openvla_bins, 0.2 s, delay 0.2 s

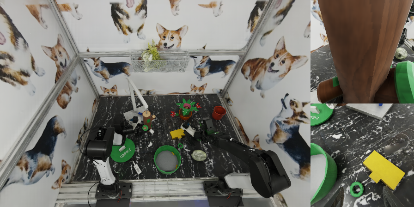R 186 216 864, -67 21 71, 47 -62 63, 58. L -53 151 879, 97 -15 21, 25 72 -64, 51. Camera 893, -1 -66 -75

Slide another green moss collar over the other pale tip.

127 136 130 127 139 128 159 128 128 128 128 128 128 112
